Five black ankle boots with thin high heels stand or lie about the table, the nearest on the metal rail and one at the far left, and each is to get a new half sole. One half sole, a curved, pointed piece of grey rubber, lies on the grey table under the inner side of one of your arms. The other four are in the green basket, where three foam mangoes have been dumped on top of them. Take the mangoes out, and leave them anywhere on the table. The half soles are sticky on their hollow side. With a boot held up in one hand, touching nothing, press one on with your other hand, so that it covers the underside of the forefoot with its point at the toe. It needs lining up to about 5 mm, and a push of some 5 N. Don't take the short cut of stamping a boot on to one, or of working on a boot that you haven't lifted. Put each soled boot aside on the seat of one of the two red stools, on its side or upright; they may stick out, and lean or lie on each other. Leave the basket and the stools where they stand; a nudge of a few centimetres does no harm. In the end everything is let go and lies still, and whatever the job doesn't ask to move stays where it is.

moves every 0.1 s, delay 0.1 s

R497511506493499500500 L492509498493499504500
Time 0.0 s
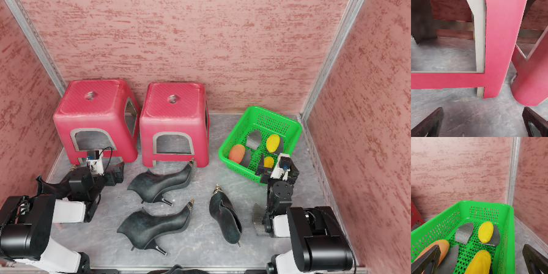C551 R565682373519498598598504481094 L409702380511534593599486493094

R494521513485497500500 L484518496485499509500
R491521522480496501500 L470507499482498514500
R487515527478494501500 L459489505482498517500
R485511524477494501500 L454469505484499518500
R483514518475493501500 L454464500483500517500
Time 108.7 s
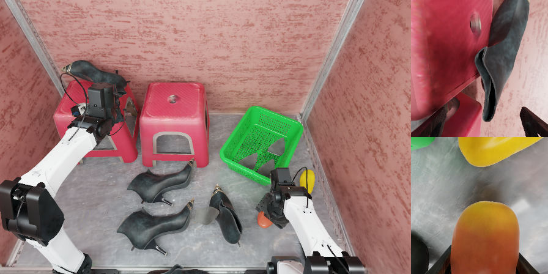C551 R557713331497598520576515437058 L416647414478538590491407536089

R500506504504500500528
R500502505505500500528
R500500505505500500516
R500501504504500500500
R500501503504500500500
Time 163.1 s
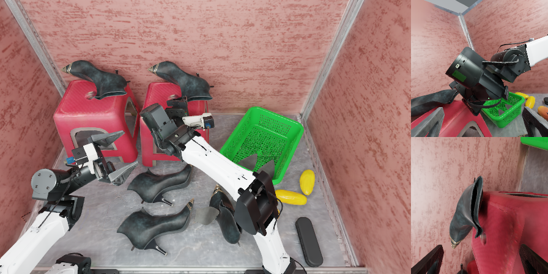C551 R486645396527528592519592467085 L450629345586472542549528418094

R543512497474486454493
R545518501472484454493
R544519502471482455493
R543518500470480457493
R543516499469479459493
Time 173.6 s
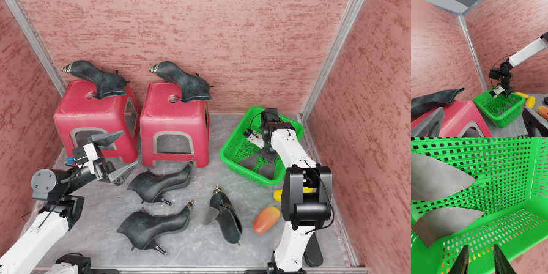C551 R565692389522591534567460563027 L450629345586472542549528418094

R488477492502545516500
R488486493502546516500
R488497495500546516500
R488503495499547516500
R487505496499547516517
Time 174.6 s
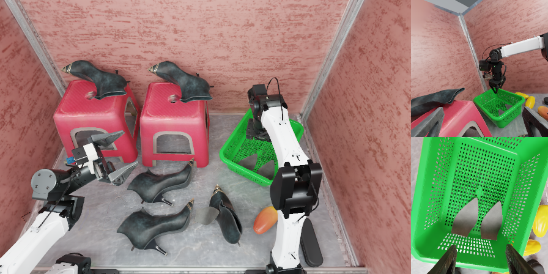C551 R552678391518594528594493466058 L450629345586472542549528418094

R472546492483538522520
R467558492478531524514
R472569489474520522509
R479573486473511520500
R488561484477506515500
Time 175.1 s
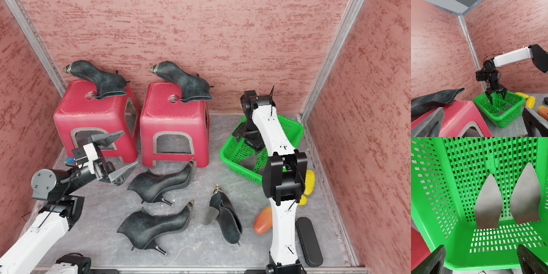C551 R540696391496600504573506432082 L450629345586472542549528418094

R496551483480503512500
R501538486485503507500
R503530489488502504500
R503523491491501502500
R504520492492500501500
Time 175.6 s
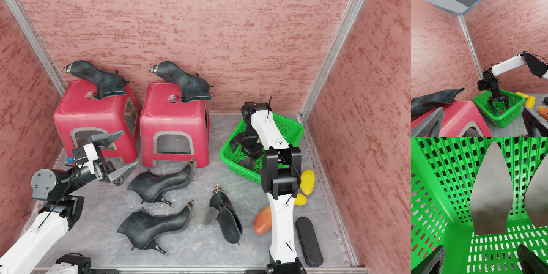C551 R539706388487599493570504429082 L450629345586472542549528418094

R505519492492500500500
R505518492492500500500
R506518492492500500500
R506518492493500500500
R505514493494500500500
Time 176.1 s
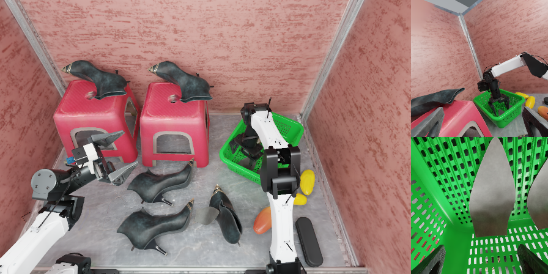C551 R539709387486599490570502428082 L450629345586472542549528418094

R503508494495500500500
R501503496
R500499497
R500497499
R500496501
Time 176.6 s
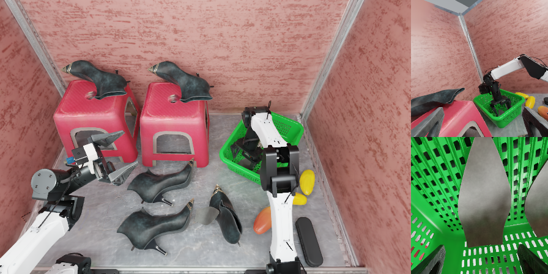C551 R540712385486598485570499428082 L450629345586472542549528418094

R500496502
R500497502
R500498502
hold
hold
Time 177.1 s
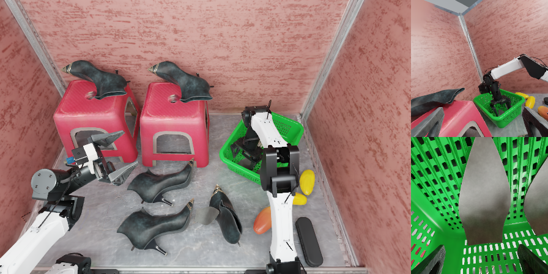C551 R540711386486598485570499428082 L450629345586472542549528418094

hold
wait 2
R499502499500498502500
R499505499499497504500
R500511499498497505500
R502516499497497506500
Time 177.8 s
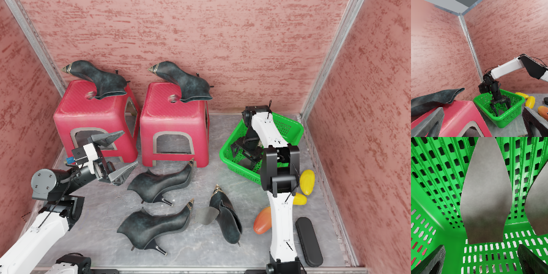C551 R540711386484598485571501429082 L450629345586472542549528418094

R502522500498498504500
R502525502499499502500
R500524500
R498523500499499501500
R498519498
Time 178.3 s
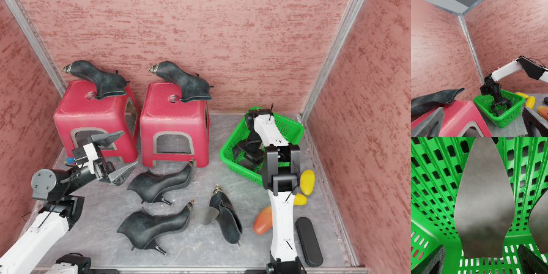C551 R541716386481597483571502430082 L450629345586472542549528418094

R498515499
R499512498
R499509498
R499507499499499500495
R499506499499499500495
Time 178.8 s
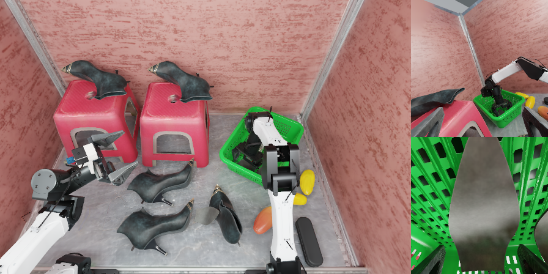C551 R541719385481597482572501430082 L450629345586472542549528418094

R499506499499499500493
R499505499499500500493
R499505499499500500493
R499504500500500500493
R499503500500500500493
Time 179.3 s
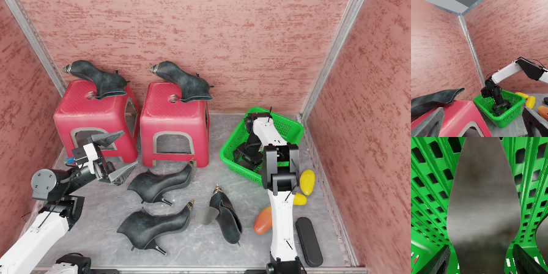C551 R541720385481596481572501430068 L450629345586472542549528418094

R499502500500500500493
R499502499500500500493
R500502499499500500493
R500501499500500500493
R500500500500500500493
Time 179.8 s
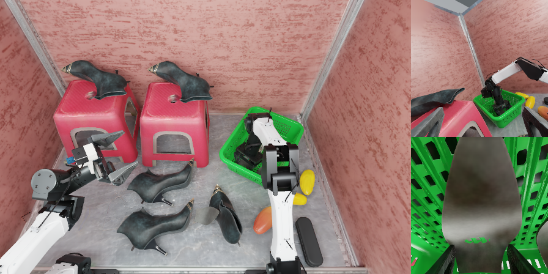C551 R541721385481596481572501430057 L450629345586472542549528418094

R500500500500500500493
R500500501500500500493
R500500501500500500493
R500500501500500500493
R500500501500500500493
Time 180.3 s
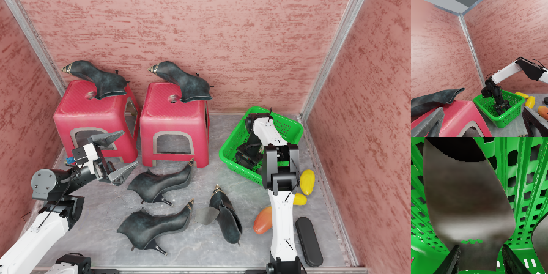C551 R541721385481596481572501430045 L450629345586472542549528418094

R500500501501500500493
R499501501501500500493
R499501502501500500493
R499501502501500500493
R499501502501500500493
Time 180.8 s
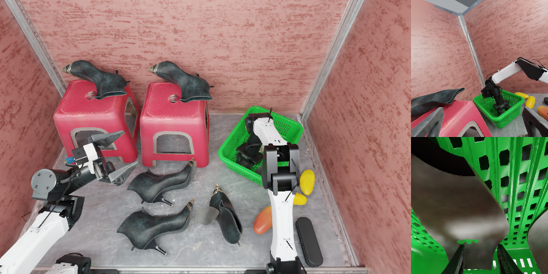C551 R541721384481596481571500430033 L450629345586472542549528418094

R499501502501500500493
R499501502501500500493
R499501502501500500493
R499501502501500500493
R500501501501500500493
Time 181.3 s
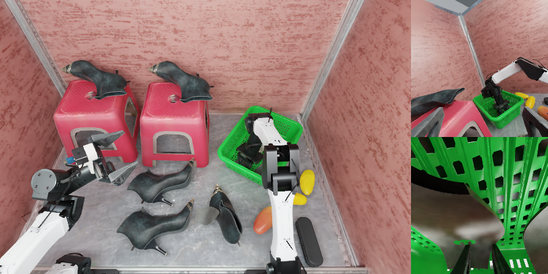C551 R541721385481596481571501430022 L450629345586472542549528418094

R500500500500500500493
R499500500500500500493
R499500500500500500493
R499500501500500500495
R500500501500500500495
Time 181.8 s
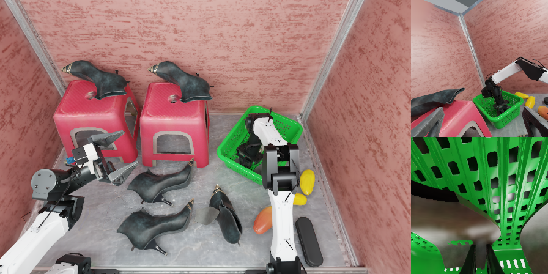C551 R541721385481596481571501430009 L450629345586472542549528418094

R499500501500500500495
R499500500500500500495
R499500500
hold
hold
R500500500500500500506
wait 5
R500497498
R500494496498500500500
R501489498499500499500
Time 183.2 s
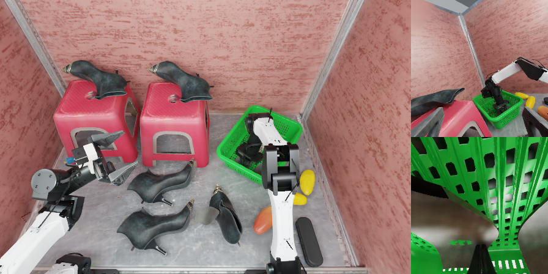C551 R541721385481596481572501430000 L450629345586472542549528418094

R501483499
R503479501503500496527
R505477500504501494527
R506476497505501492540
R507471498507501492531
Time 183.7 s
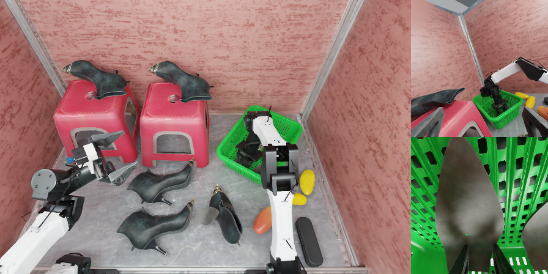C551 R541719387483597484572501430038 L450629345586472542549528418094

R507467498508501492539
R507465499508501493523
R506469498507501495517
R506474496505500496507
R506479495503501497500
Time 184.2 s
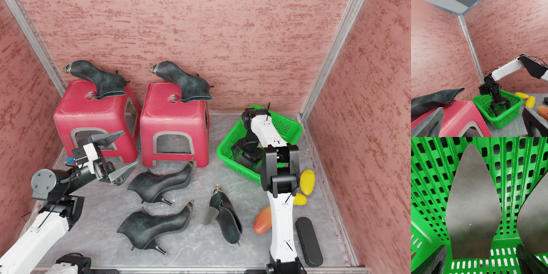C551 R541715388488599490572501431082 L450629345586472542549528418094

R506480495502501497500
R505480495502501498500
R505480495502500498500
R504480495502500498500
R504482495
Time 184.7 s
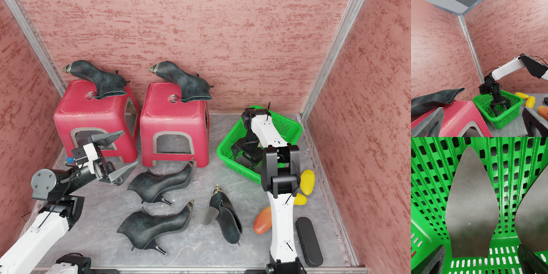C551 R542714388489599491572501431082 L450629345586472542549528418094

R503487495
R502495495
R501501496
R501503498
R500503499
